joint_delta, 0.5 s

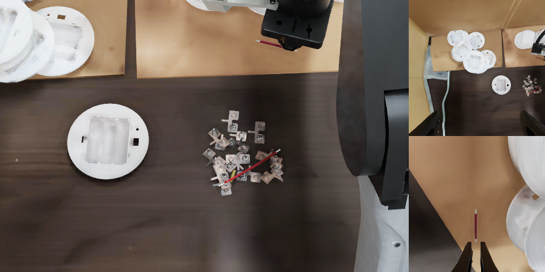R joints 6 121 89 -57 0 -68, 397 -110 30, 1 0 -100, 96 -27 1, 12. L joints 12 77 99 -83 5 12, 279 197 324, 50 2 -87, 0 -100 -3, 93. Camera -1 -1 712, 38 -1 -93, 0 -100 1

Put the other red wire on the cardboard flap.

R500517494511499492499
